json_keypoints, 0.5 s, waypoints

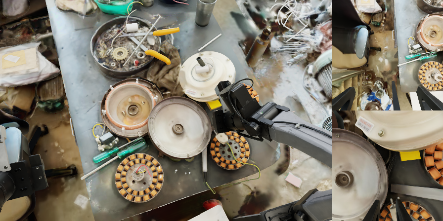R 340 -165 88, 41 18 -89, -1 -98 -21, 25. L 277 353 330, 51 2 -86, -2 -100 -4, 92. Camera 77 84 924, 37 -11 -92, -28 -96 0
{"right": {"points": [290.2, -187.1, 195.2, 340.1, -142.9, 92.9, 339.7, -187.1, 83.6]}, "left": {"points": [215.8, 350.7, 433.8, 275.4, 296.9, 328.5, 278.1, 408.8, 332.4]}}

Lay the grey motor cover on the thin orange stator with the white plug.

{"right": {"points": [311.5, -173.9, 143.6, 362.7, -130.2, 41.7, 361.9, -173.9, 32.4]}}
